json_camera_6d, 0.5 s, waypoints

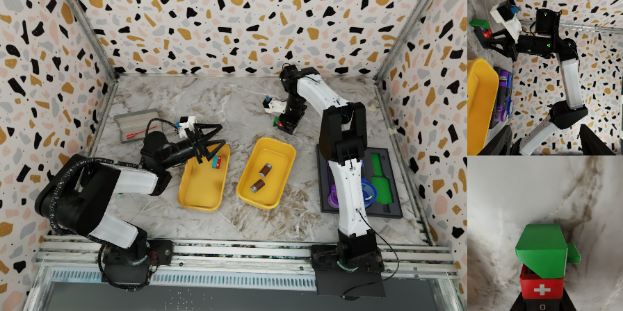R 209 -109 998, 3 49 87, 54 -74 40, 27. L -41 -59 776, 90 -40 18, -9 -57 -81, 65. Camera 842, -2 -50 -87
{"right": {"position": [0.209, -0.109, 0.998], "rotation": [-0.842, -0.459, 0.284, 0.539, -0.740, 0.403], "gripper": 0.027}, "left": {"position": [-0.041, -0.059, 0.776], "rotation": [-0.435, -0.713, 0.551, -0.093, -0.573, -0.814], "gripper": 0.065}}

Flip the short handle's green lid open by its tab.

{"right": {"position": [0.201, -0.119, 0.973], "rotation": [-0.866, -0.433, 0.250, 0.498, -0.792, 0.353], "gripper": 0.013}, "left": {"position": [-0.039, -0.054, 0.761], "rotation": [-0.080, -0.959, 0.272, 0.204, -0.283, -0.937], "gripper": 0.021}}
